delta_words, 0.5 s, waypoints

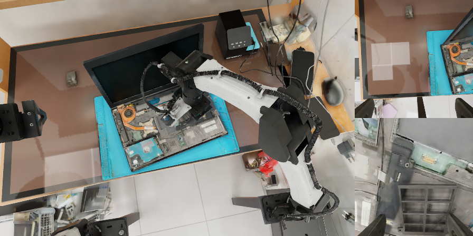R 48 709 278, 5 100 -5, -66 7 75, 70. L -332 443 153, -6 89 44, 99 0 14, 94. Camera 750, 0 94 33, 100 0 0

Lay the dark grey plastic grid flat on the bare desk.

R left 6 down 6 away 6 tipaway 3 tipleft 3 close 1
